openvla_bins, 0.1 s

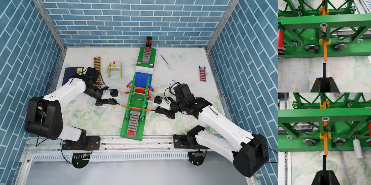R 103 98 823, -72 23 65, 18 -84 50, 13. L -139 56 842, 69 46 57, -19 87 -46, 14. Camera 890, 2 -49 -87

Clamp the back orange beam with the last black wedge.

128 128 128 128 128 128 0 128 128 128 128 128 128 0
